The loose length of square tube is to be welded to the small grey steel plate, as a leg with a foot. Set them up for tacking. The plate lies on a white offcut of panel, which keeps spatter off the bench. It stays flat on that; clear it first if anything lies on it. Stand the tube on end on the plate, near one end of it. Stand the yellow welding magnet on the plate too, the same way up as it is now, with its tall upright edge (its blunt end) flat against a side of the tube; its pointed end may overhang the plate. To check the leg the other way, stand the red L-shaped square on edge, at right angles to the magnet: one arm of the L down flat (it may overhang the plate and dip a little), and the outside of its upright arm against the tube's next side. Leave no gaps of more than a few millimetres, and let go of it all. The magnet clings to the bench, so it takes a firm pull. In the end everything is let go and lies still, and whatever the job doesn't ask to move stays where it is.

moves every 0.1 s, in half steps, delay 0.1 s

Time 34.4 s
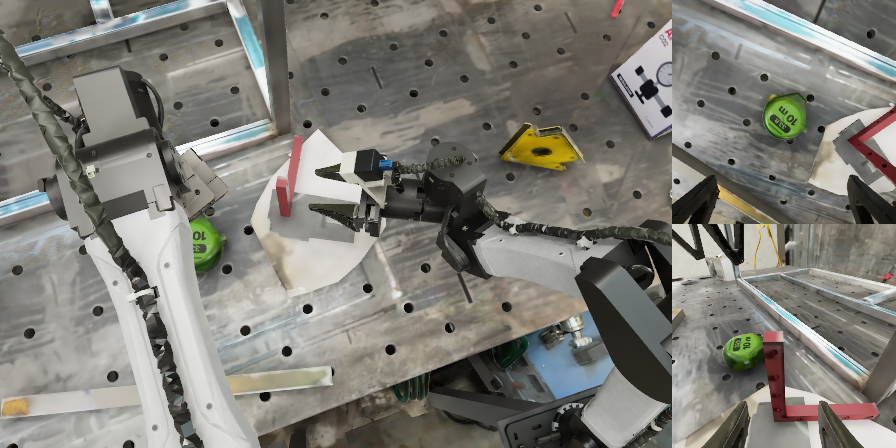C573 R502664311403518515516502599050 L458647295483597518574500568093

R500498485
R500494487
R498490491
R498490491
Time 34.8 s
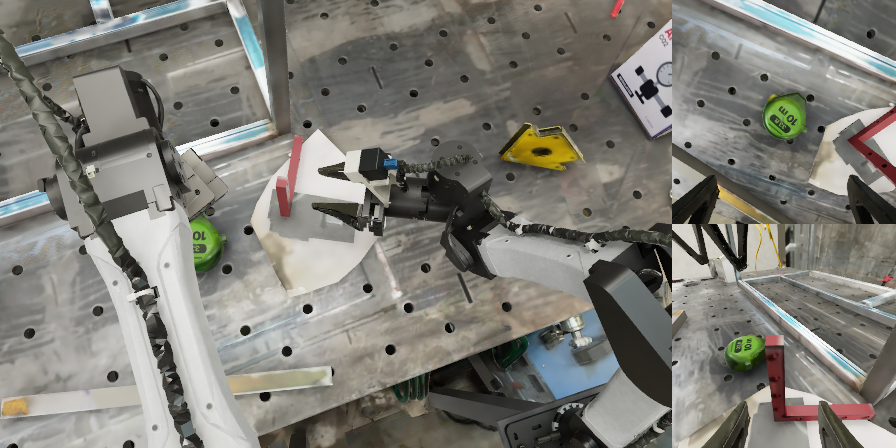C573 R503662310403517515516502599050 L458647295483597518574500568093

R498488493
R498486493
R497484495
R497490497
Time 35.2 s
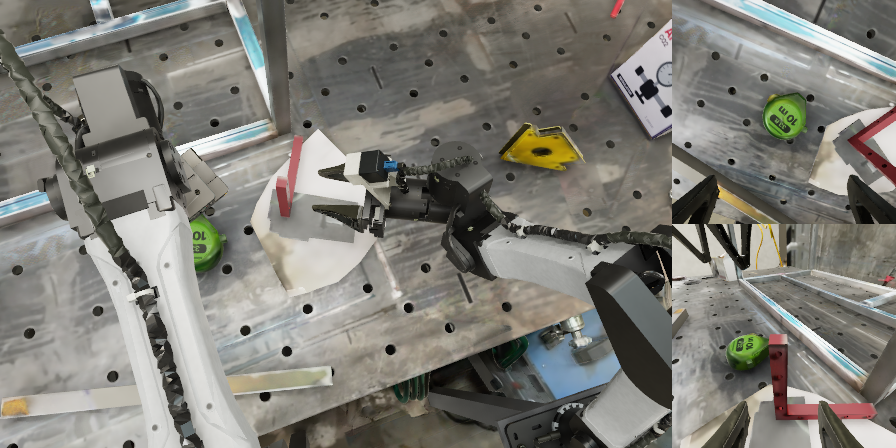C573 R503662310403518515515501599050 L458647295483597518574500568093

hold
hold
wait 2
R529492508498500493500
R556482516497500489500
